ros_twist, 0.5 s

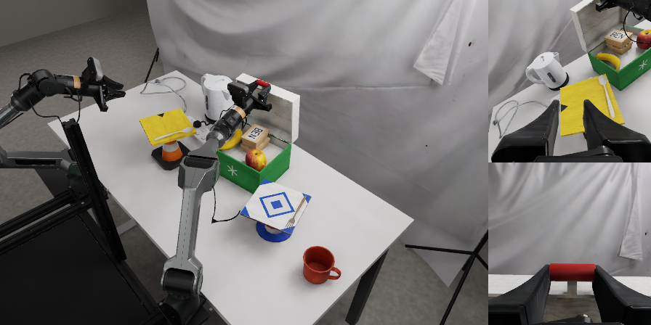R 582 23 333, 95 17 26, 17 -98 0, 44. L 189 277 362, 89 -12 -44, -30 -88 -38, 26. Camera -230 -798 1037, 49 55 -68, 75 -67 0

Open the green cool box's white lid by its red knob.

right_twist: {linear: {x: 0.033, y: 0.006, z: 0.003}, angular: {x: 0.01, y: -0.07, z: 0.00}}
right_gripper: {position: 0.034}
left_twist: {linear: {x: 0.000, y: 0.000, z: 0.000}, angular: {x: 0.00, y: 0.00, z: 0.00}}
left_gripper: {position: 0.026}
